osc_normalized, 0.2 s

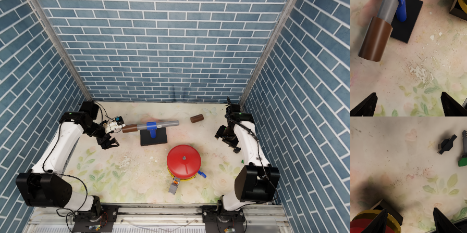R 307 -329 174, 16 -2 -99, -56 -83 -7, 63. L 302 238 207, 21 -36 -91, -86 -51 0, 86. Camera -108 -59 899, 63 -1 -78, 0 -100 2

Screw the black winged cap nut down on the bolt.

[0.029, -0.096, -0.056, 0.006, 0.033, -0.124, -0.34, 0.002, 0.001, -0.001, 0.000, 0.000, 0.000, -0.88]
